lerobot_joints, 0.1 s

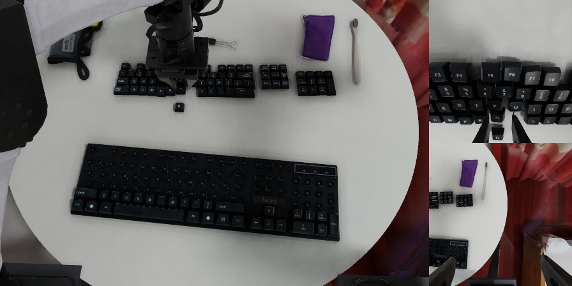R joints -13 78 98 -84 -7 -10, 280 -354 295, 45 2 -89, -1 -100 -3, 92. L joints -32 135 113 -69 0 -32, 383 69 26, 0 1 -100, 0 -100 -1, 23. Camera 26 -13 535, 42 3 -91, 3 -100 -2
{"right_j1.pos": -13.1, "right_j2.pos": 78.5, "right_j3.pos": 98.2, "right_j4.pos": -83.9, "right_j5.pos": -6.5, "right_j6.pos": -10.5, "right_grip.pos": 100, "left_j1.pos": -32.4, "left_j2.pos": 134.6, "left_j3.pos": 112.9, "left_j4.pos": -69.2, "left_j5.pos": 0.1, "left_j6.pos": -32.0, "left_grip.pos": 25}

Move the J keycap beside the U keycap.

{"right_j1.pos": -13.1, "right_j2.pos": 78.5, "right_j3.pos": 98.2, "right_j4.pos": -83.9, "right_j5.pos": -6.5, "right_j6.pos": -10.5, "right_grip.pos": 100, "left_j1.pos": -32.3, "left_j2.pos": 135.1, "left_j3.pos": 112.2, "left_j4.pos": -68.4, "left_j5.pos": 0.1, "left_j6.pos": -31.7, "left_grip.pos": 26}
